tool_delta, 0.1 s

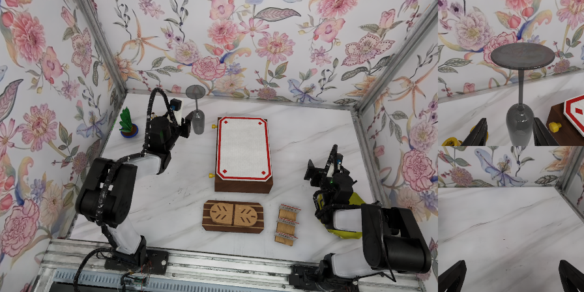R 403 804 442, 16 30 94, 99 -3 -16, 94. L -115 704 603, 34 14 93, 94 3 -34, 47. Camera 899, 1 84 54, 100 -2 0

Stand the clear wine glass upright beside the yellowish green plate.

L508508509496501498499
